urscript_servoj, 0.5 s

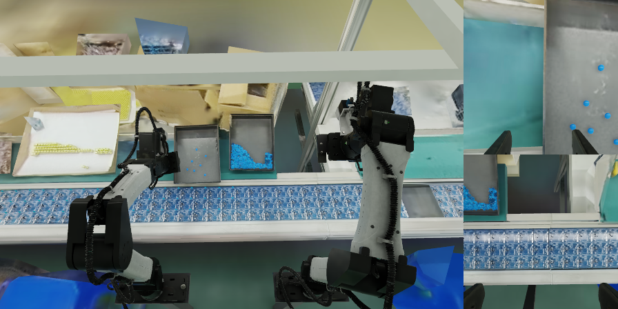R joints -14 78 97 -84 -5 -12, 273 -281 284, 44 -1 -90, -1 -100 1, 94. L joints -1 86 49 -15 6 -8, 383 208 79, 61 -11 -78, 3 -99 16, 50. Camera -134 -6 866, 57 0 -82, -1 -100 -1
servoj([-0.2437, 1.3540, 1.6983, -1.4716, -0.0940, -0.2162]) # right
rq_move(0) # right
servoj([-0.0140, 1.5024, 0.8606, -0.2613, 0.1010, -0.1323]) # left
rq_move(118) # left

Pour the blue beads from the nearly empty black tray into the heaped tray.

servoj([-0.0280, 1.6978, 0.9359, -0.0973, 0.0925, -0.1348]) # left
rq_move(154) # left
